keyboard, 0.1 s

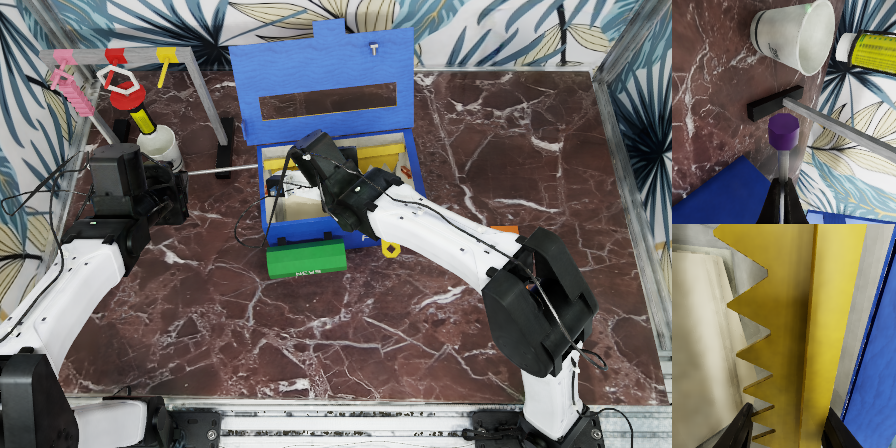R -14 737 428, -8 70 71, -9 -72 69, 49. L -280 721 402, 12 65 75, -8 -74 66, 5. Camera 867, -2 92 40, 100 2 0

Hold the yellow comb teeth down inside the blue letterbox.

R> x43 L> d13 w2 x5
